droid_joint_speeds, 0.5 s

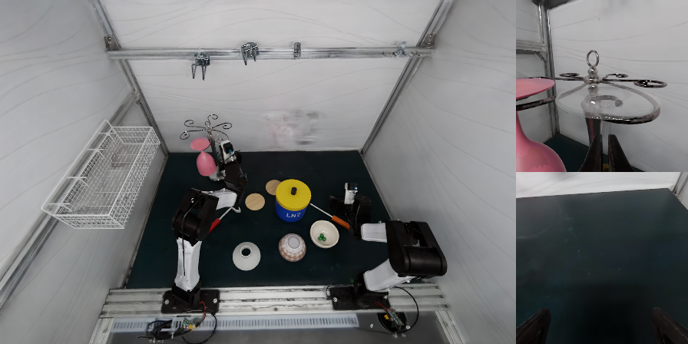R joints -5 90 24 37 -4 1, 387 -325 63, 88 0 -47, -3 -100 -5, 93. L joints -24 120 70 70 -50 16, 532 210 260, 86 45 23, 46 -89 1, 7. Camera -131 64 888, 64 -1 -77, -2 -100 0

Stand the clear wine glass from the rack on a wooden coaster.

[0.00, 0.00, 0.00, 0.00, 0.00, 0.00, 0.00, 0.00, -0.01, 0.05, -0.01, 0.00, -0.01, 1.00]
